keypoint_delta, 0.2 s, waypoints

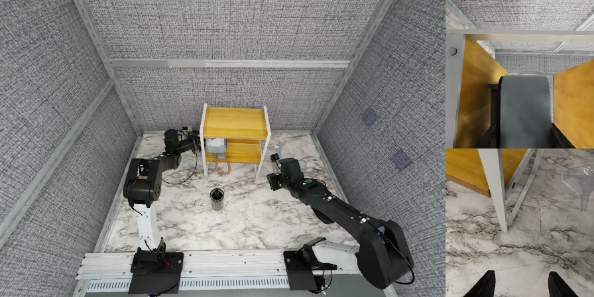R 244 736 461, -16 72 68, 94 -11 33, 50. L -70 670 640, 86 4 50, 2 -100 4, 46. Camera 882, 1 76 65, 100 -1 0

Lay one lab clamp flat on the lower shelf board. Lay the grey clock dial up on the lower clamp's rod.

R530514514493483513484489509 L503503498499538498501447504
